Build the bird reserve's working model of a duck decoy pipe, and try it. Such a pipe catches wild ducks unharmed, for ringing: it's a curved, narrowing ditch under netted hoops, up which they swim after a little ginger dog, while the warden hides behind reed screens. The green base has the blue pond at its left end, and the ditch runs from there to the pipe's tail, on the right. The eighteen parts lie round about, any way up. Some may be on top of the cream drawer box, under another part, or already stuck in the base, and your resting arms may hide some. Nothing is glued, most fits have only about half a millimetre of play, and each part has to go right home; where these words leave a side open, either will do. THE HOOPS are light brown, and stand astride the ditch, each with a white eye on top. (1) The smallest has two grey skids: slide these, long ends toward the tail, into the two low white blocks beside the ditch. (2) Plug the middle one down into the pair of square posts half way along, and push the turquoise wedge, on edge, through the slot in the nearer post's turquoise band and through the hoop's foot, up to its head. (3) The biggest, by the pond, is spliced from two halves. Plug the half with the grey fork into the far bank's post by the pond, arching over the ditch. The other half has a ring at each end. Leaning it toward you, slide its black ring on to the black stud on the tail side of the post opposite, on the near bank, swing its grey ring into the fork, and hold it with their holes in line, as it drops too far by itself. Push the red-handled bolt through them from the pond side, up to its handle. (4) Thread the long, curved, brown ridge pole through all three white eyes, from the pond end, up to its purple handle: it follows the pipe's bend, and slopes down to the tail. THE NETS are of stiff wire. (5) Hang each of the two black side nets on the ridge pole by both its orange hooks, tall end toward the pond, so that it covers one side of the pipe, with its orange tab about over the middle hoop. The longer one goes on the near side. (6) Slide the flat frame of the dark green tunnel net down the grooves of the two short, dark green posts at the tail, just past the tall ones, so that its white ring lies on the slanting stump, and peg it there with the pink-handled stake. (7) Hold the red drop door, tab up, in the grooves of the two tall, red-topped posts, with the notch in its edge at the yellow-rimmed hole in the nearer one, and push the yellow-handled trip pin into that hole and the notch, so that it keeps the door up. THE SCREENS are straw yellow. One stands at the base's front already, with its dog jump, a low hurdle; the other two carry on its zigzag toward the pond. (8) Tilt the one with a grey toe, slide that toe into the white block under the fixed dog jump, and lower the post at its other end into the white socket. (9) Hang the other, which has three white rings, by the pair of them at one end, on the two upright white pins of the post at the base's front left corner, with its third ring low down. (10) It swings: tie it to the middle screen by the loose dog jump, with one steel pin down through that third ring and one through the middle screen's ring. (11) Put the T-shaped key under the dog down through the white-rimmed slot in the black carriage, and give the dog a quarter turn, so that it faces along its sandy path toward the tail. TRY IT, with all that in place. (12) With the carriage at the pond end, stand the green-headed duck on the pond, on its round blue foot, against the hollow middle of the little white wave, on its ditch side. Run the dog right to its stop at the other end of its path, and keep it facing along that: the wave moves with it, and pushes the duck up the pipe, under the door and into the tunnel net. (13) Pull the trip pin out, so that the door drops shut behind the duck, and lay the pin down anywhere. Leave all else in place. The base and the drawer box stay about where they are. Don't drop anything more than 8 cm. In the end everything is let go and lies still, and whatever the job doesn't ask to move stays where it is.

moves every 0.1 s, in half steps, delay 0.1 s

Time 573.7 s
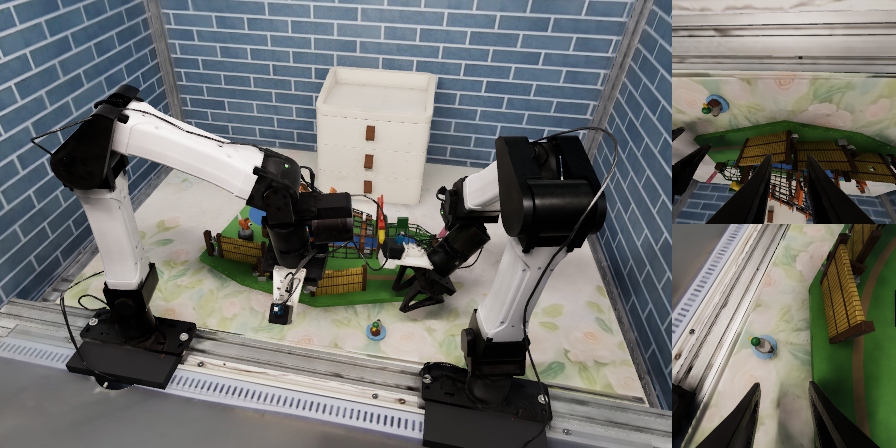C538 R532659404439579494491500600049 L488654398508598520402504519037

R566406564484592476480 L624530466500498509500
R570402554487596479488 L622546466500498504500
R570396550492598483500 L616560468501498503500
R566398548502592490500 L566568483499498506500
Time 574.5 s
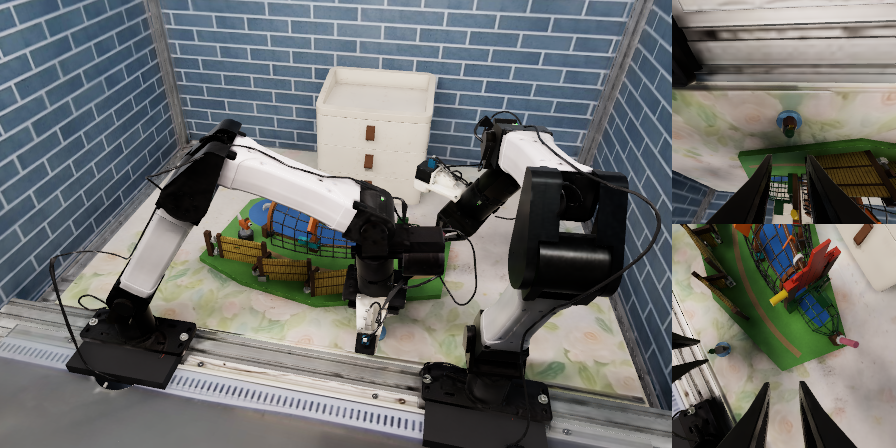C538 R548637417463588530560498580030 L516663391508598520402504520037

R499486517506514502500 L491528500501498507500
R498486514507508503500 L491530500501498507500
R498486514507508503500 L491530500501498507500
R498486514507506503500 L490528502501498507500
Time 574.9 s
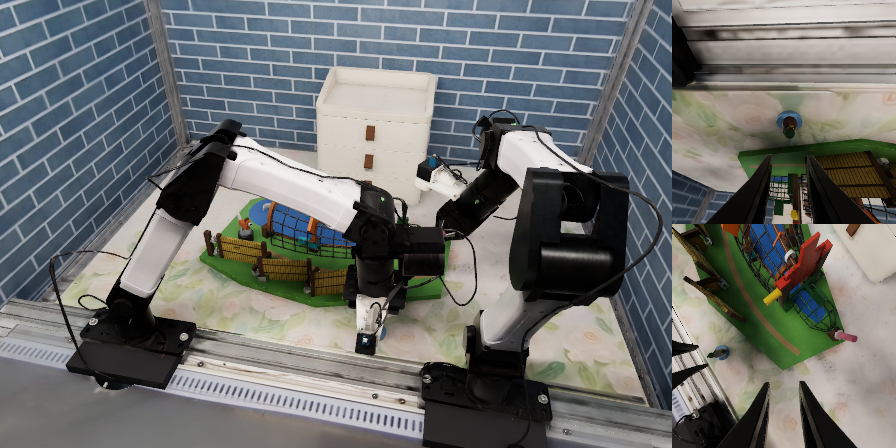C538 R548637417465589530564499577030 L516663391508598520402504520037

R498486514507506503500 L491522500499498506500
R497486512508504501500 L493512501
R499488508508502501500 L496504500
R498490506506500501500
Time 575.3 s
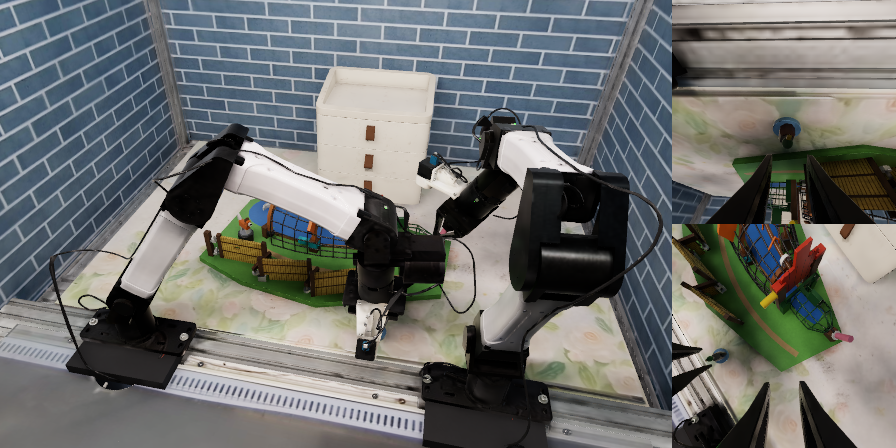C538 R548636419465588533566498575030 L515667392506598520402502519037

R498494504
hold
hold
L502496501
L502496501
L503496499
L501496498
L502496501
hold
hold
hold
L503496499
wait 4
L506496496503514499500
L508494491505526498500
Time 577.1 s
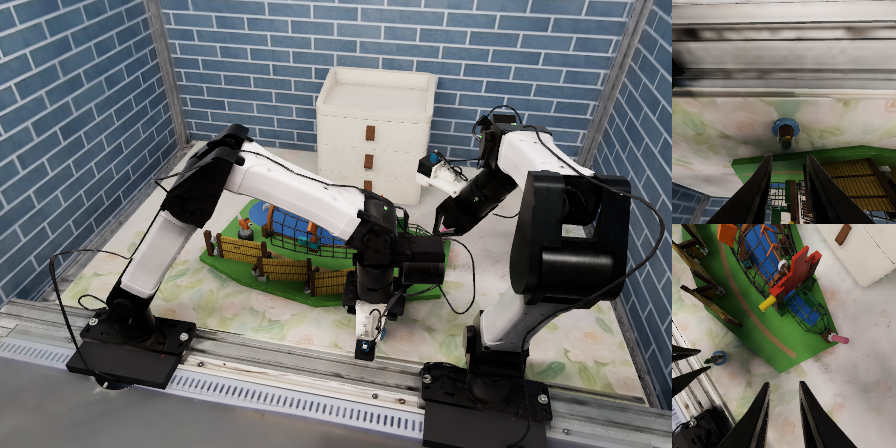C538 R548635419465587534566497575030 L515667392505598520402502519037

L508496491505526498500
L504498491503524497500
L496498489503522497500
L495496491503516499500
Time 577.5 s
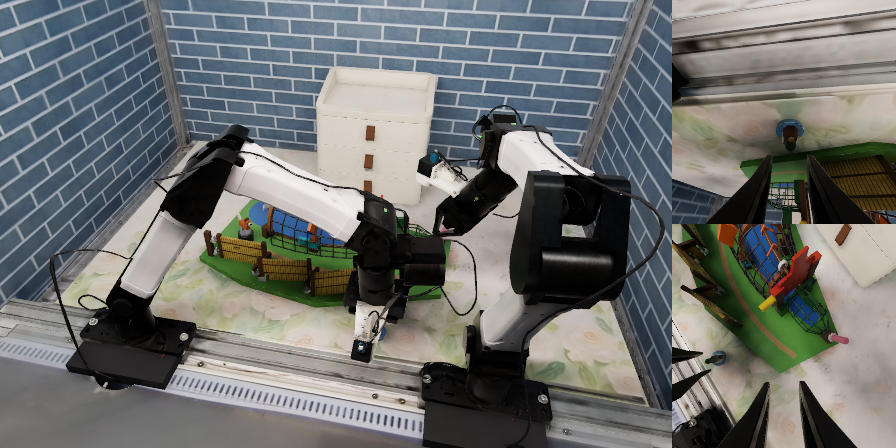C538 R548635419465587534566497575030 L515668391507598520404500529037

L498488495502512496500
L503484497501508494500
L503484497501506494500
L501486498501504494500
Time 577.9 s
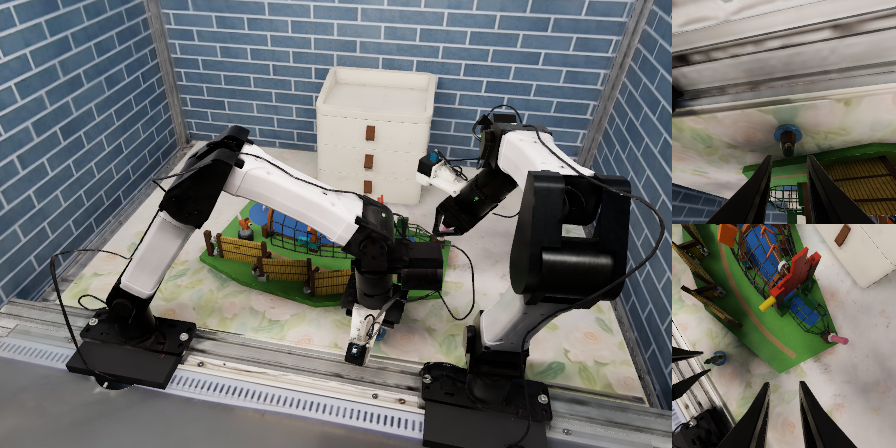C538 R547635419465587534566497575030 L516668390507598521406500533037

L499486497
L499488497
L501492498
hold
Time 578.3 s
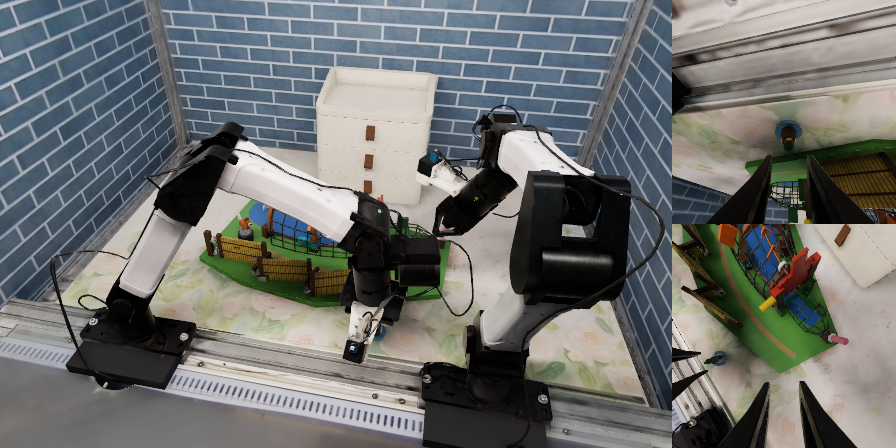C538 R547635419465587534566497575030 L515666390510597521406502534037

L498504499
L498504499
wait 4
L505512504
L511522509501500498500
L510532511
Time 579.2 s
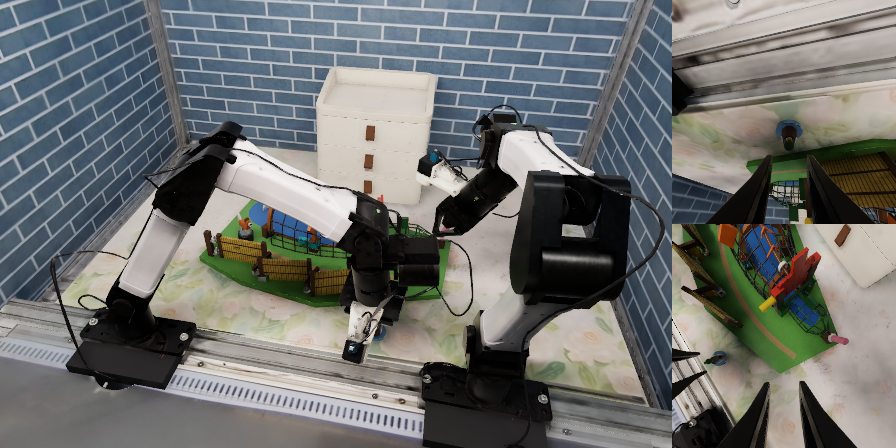C538 R547635419465587534566497575030 L516666390511597521406503535037

L508538512
L506540511
L505534509
L502538512
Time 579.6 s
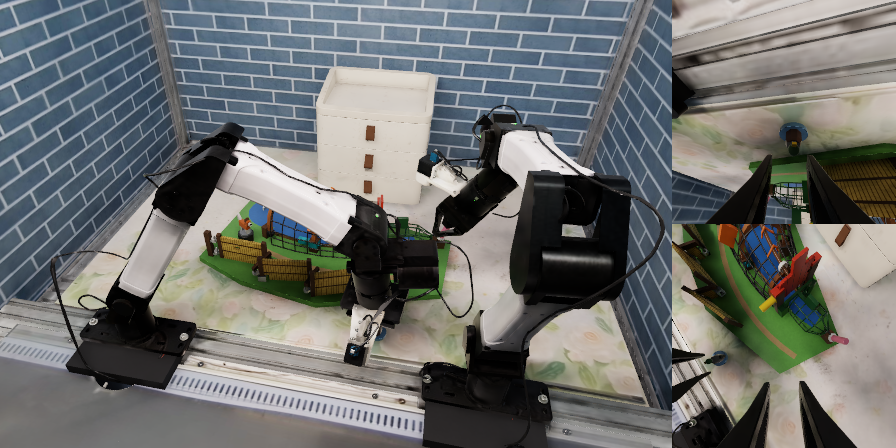C538 R547635419465587534566497575030 L517668390513597521407505536037

L496542514501500507500
L494546515502500510500
L494548515502498512500
L495542515500498509500
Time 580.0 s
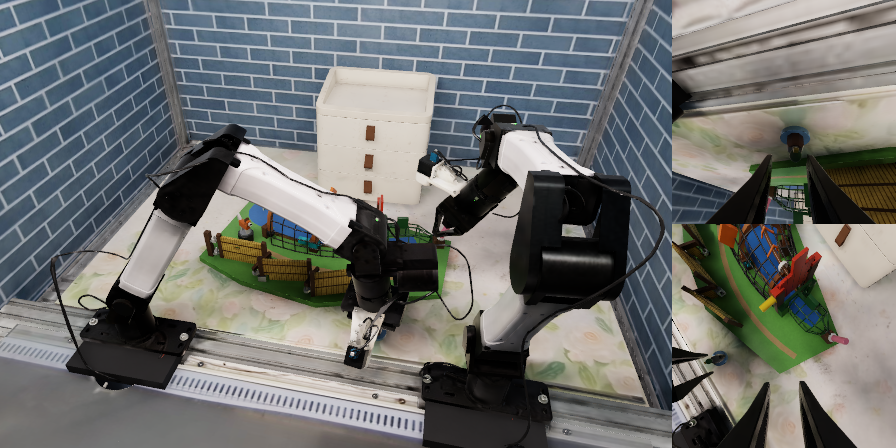C538 R547635419465587534566497575030 L517670390513597521407504536037

L495536515500498509500
L496528514499498506500
L497526512499498506500
L495526511499498506500
